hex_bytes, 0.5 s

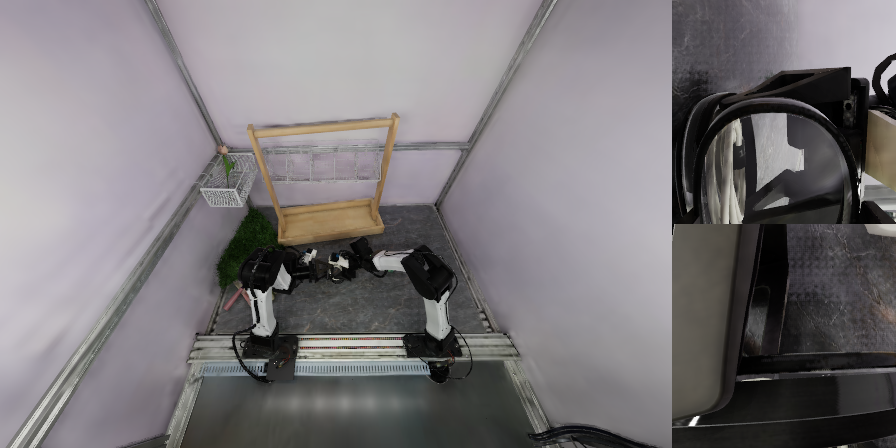R -7 856 413, -76 65 3, 4 0 100, 70. L -48 827 402, 96 17 22, 19 -98 -4, 71. Camera 884, -1 78 63, 100 1 0

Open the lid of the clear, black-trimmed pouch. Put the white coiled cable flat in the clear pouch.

8038018007F88017EC4818008008008008008004B0
